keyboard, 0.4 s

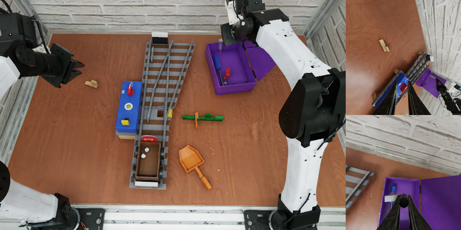R 203 564 591, -2 75 66, 96 -15 21, 15. L -283 542 424, 33 79 52, 48 -61 63, 19. Camera 716, 0 90 44, 100 0 0

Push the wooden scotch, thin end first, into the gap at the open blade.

R> d14 f36 w14 k4 e2 l1 x15 L> a13 f14 w28 k7 q4 j5 z7
